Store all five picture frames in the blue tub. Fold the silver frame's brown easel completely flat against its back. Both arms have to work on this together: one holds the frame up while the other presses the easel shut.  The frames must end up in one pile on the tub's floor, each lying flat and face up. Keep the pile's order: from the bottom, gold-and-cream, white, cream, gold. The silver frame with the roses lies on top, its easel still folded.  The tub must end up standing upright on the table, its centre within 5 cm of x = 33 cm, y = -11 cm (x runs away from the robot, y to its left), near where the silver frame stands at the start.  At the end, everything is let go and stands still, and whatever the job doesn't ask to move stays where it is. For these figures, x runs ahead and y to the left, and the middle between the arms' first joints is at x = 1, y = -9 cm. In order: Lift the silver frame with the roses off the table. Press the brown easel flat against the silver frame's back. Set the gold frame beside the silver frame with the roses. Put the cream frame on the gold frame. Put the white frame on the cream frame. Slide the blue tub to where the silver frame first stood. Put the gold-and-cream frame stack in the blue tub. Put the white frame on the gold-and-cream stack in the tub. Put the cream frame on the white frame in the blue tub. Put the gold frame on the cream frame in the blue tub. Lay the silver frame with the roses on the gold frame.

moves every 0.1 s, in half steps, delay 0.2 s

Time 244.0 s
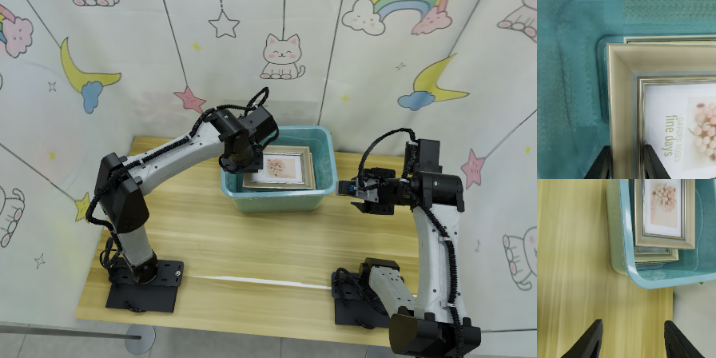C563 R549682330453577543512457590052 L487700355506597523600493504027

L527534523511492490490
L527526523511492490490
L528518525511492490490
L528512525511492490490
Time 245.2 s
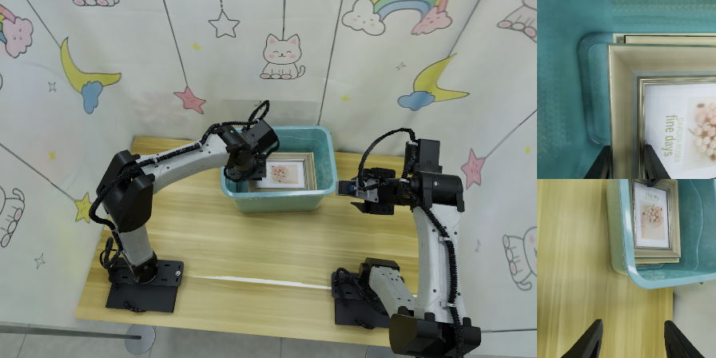C563 R549682330453577543512457590052 L490712356511596525599487504027

L503504510506494503490
L503504510504494503490
L501504510504494503490
L501504510506494503490
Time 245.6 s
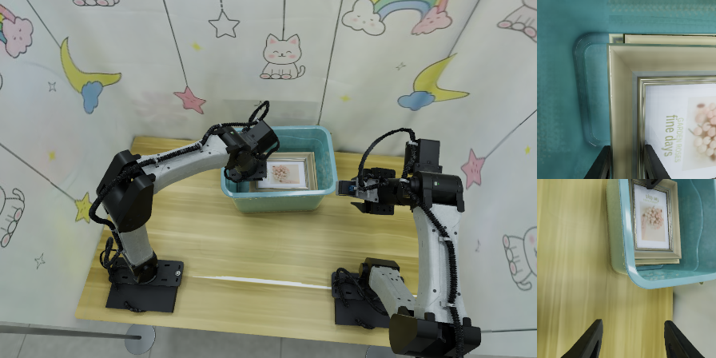C563 R549682330453577543512457590052 L490712356512596525599486504027

L503504510506494503490
L501504510504494503490
L501504510504494503490
L501504510504494503490
L501504510504494503490
L501504510504494503490
L501504510504494503490
L501504510504494503490
L501502510504494503490
L499502510504496503490
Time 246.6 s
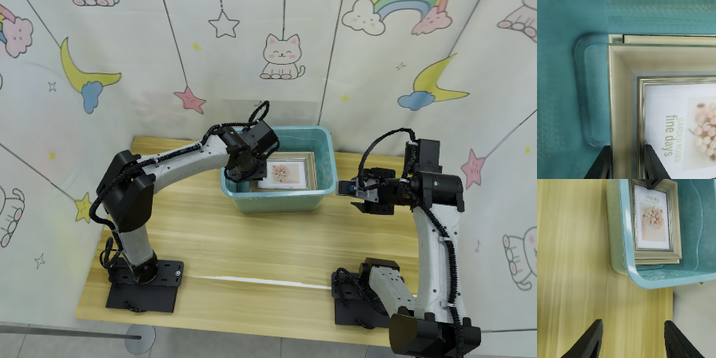C563 R549682330453577543512457590052 L490712357512596525599486505027

L497502508505496505490
L497502506505496505490
L497502506505496505490
L495500507503496506490
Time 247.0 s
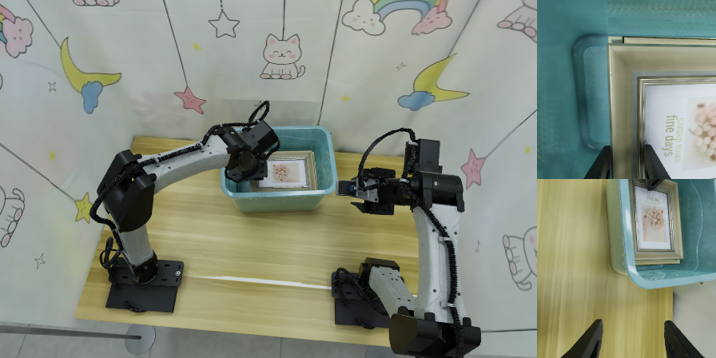C563 R549682330453577543512457590052 L491713357513596526599485506027

L495502507503498506490
L495502507503498506490
L495498507503498506514
L495496507503498506512
L495494507503498506511
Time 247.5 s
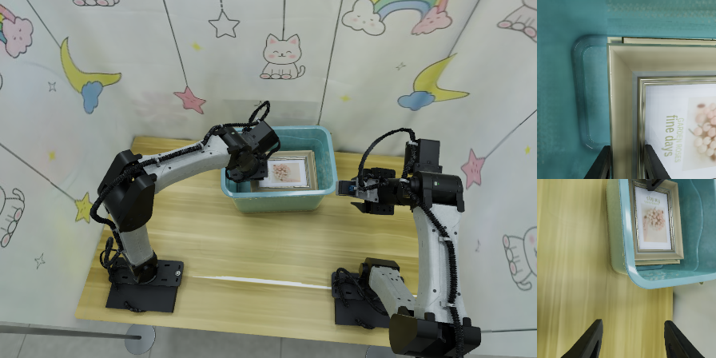C563 R549682330453577543512457590052 L491713357512596526599485506027

L496488503
L502450502
L508412503
L519372504506500501500
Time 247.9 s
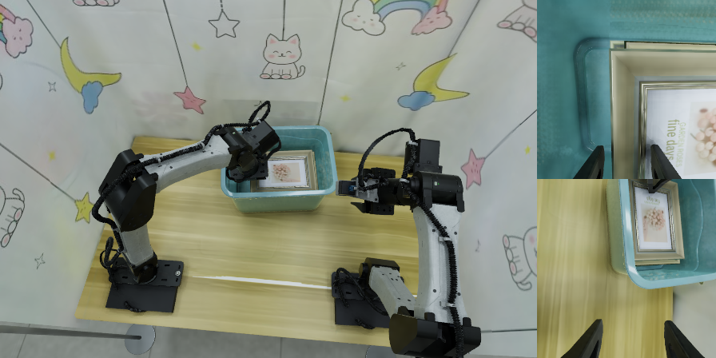C563 R549682330453577543512457590052 L491713358511596527599487507038

L520356495510500501500
L489368481509500505500
L458384473505500509500
L417424471502500512509
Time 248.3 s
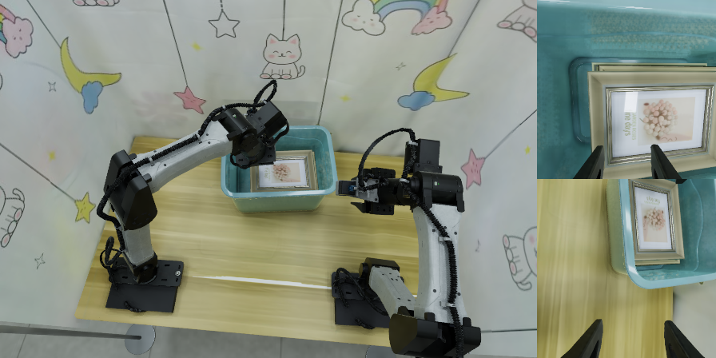C563 R549682330453577543512457590052 L498691361516593534598481506038

L397440471501500510509
L400450473501500506505
L394454476503502504506
L398460475502506502506
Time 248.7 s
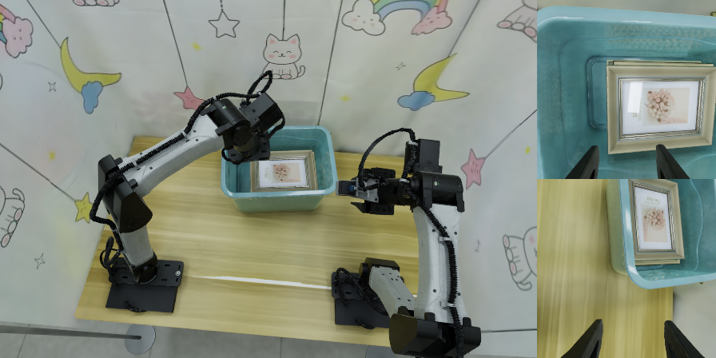C563 R549682330453577543512457590052 L488685358511594533599486509046

L408470476502508502500
L410468476502510500506
L418468473502512498506
L423472470500512498500
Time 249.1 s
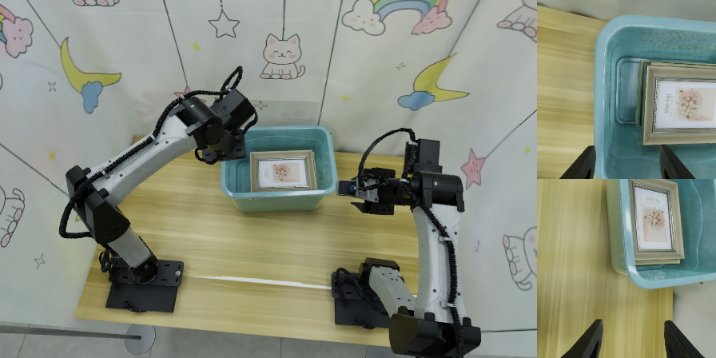C563 R549682330453577543512457590052 L474682357508594534599487511054

L446474473500512498500
L456480474500512498500
L462488475500512498500
L460490475500510498500
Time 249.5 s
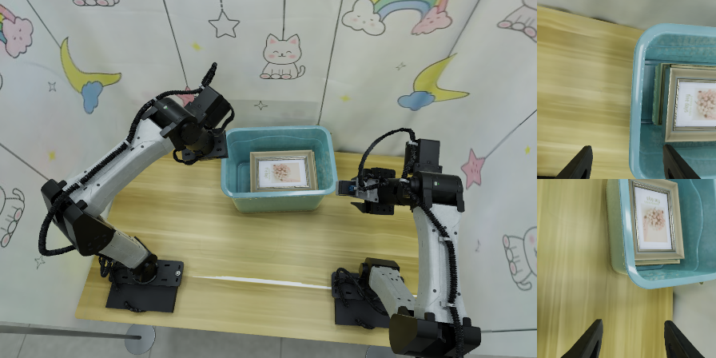C563 R549682330453577543512457590052 L465680356508593535599488511057

L465486477499510496500
L475482479501510494500
L479488483501510494500
L483492482501510494500
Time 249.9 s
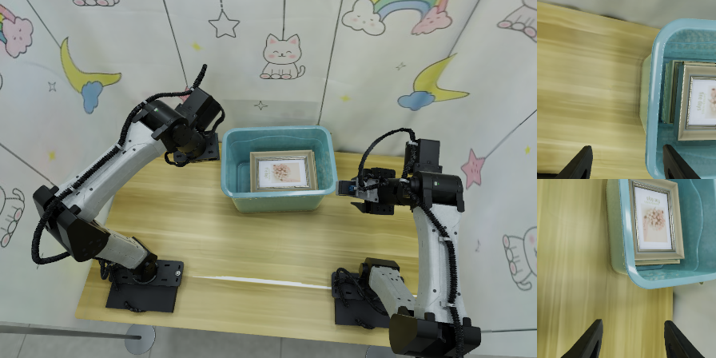C563 R549682330453577543512457590052 L460681355506594534599489511057

L484494484501510494500
L486492488503510494500
L491488491505510491500
L497482492507510491500
